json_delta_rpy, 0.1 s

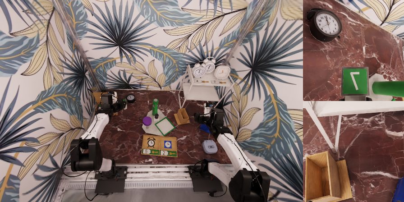R 337 -315 178, 80 4 -60, -4 -99 -12, 80. L 424 252 193, 72 -38 -58, 6 -80 60, 20. Camera -94 68 887, 62 -3 -79, -1 -100 3

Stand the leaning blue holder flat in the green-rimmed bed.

{"right": {"position": {"x": -7.3, "y": -24.3, "z": -4.1}, "rotation": {"roll": 3.0, "pitch": 3.2, "yaw": -4.3}, "grip": 0.93}, "left": {"position": {"x": 11.9, "y": 21.5, "z": -13.3}, "rotation": {"roll": 5.3, "pitch": 0.5, "yaw": -0.9}, "grip": 0.07}}
